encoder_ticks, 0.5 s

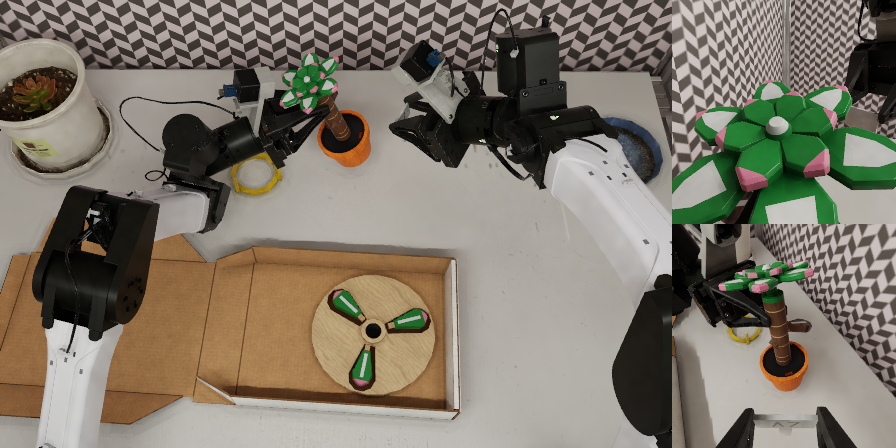R joints 13 111 93 -23 -36 -34, 491 -91 205, 47 71 -53, 87 -49 11, 41. L joints -14 145 91 75 53 -17, 541 27 162, 35 -91 22, -93 -36 1, 25. Camera -1 -5 851, 46 1 -89, 1 -100 0
2195,3305,3106,1791,1642,1658,41,1885,3697,3081,2904,2647,1859,25

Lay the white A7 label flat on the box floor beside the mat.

2195,3305,3106,1791,1642,1658,29,1890,3725,3075,2919,2640,1866,12
